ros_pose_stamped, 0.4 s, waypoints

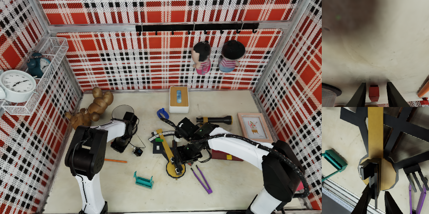R 222 -33 105, -4 33 -94, 33 -89 -32, 26. L 347 274 15, 13 34 -93, -90 43 3, 29. Camera -124 52 898, 64 0 -77, -1 -100 -1
right_pose: {position: {x: 0.2217, y: -0.0330, z: 0.1045}, orientation: {x: -0.972, y: -0.167, z: -0.006, w: 0.167}}
right_gripper: {position: 0.0259}
left_pose: {position: {x: 0.3475, y: 0.2739, z: 0.0146}, orientation: {x: -0.520, y: 0.834, z: 0.110, w: 0.149}}
left_gripper: {position: 0.0288}

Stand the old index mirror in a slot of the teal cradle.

right_pose: {position: {x: 0.2208, y: -0.0287, z: 0.0915}, orientation: {x: -0.971, y: -0.169, z: -0.008, w: 0.168}}
right_gripper: {position: 0.0273}
left_pose: {position: {x: 0.3504, y: 0.2740, z: 0.0283}, orientation: {x: -0.523, y: 0.831, z: 0.103, w: 0.158}}
left_gripper: {position: 0.0297}
